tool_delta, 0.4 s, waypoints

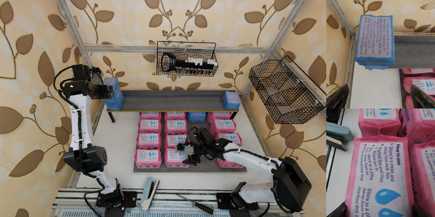R 107 779 312, -68 74 4, 2 -4 100, 67. L -308 531 550, 3 73 69, 100 -2 -2, 92. Camera 882, 0 77 64, 100 0 0

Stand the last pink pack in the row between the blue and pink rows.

R495491502505500501460 L509494503504503501501
